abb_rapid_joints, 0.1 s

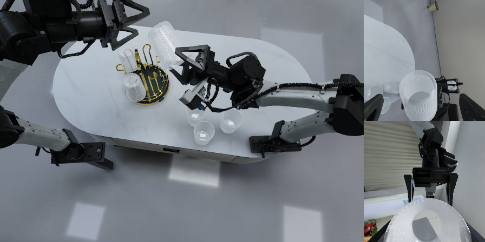R joints 63 76 44 58 -16 -91, 142 -15 401, 14 89 43, -21 -39 89, 77. L joints -53 81 108 -48 13 -62, 203 65 462, 37 -87 -34, -24 -44 86, 93. Camera -196 -29 854, 35 0 -94, -4 -100 -2
T_ROB_R: MoveAbsJ [63.4,76.3,44.3,58.4,-15.8,-90.9], vmax, fine, tool0;
T_ROB_R: g_MoveTo 76.8;
T_ROB_L: MoveAbsJ [-53.3,81.0,108.5,-48.2,13.0,-62.1], vmax, fine, tool0;
T_ROB_L: g_MoveTo 93.1;

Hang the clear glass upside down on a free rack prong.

T_ROB_R: MoveAbsJ [63.6,76.5,44.7,59.9,-16.3,-91.0], vmax, fine, tool0;
T_ROB_R: g_MoveTo 69.8;
T_ROB_L: MoveAbsJ [-53.1,81.1,108.6,-46.6,13.2,-62.2], vmax, fine, tool0;
T_ROB_L: g_MoveTo 93.8;
